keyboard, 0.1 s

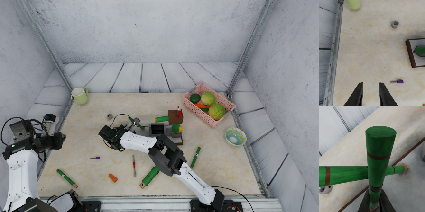R -163 804 523, 22 51 83, 78 42 -46, 13. L -463 682 392, 3 74 67, 100 -1 -3, 26. Camera 881, 0 76 65, 100 0 0

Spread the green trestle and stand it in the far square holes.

R> x13
